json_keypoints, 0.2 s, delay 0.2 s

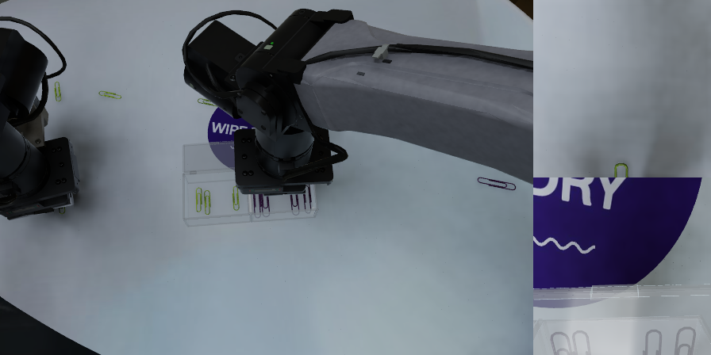R 253 -10 25, 0 0 -100, 1 -100 0, 0. L 249 267 14, 1 1 -100, 23 -97 -1, 22. Camera 55 18 567, 36 -2 -93, -4 -100 0
{"right": {"points": [253.7, -10.2, 145.4, 253.2, 0.2, 25.5, 253.5, -19.8, 25.4]}, "left": {"points": [248.3, 266.3, 133.5, 253.8, 247.0, 13.3, 244.1, 287.6, 13.7]}}

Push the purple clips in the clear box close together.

{"right": {"points": [249.0, -6.5, 136.2, 248.0, 2.2, 16.1, 248.1, -17.8, 16.3]}, "left": {"points": [248.1, 266.9, 130.2, 252.0, 247.4, 10.0, 242.2, 288.3, 10.4]}}
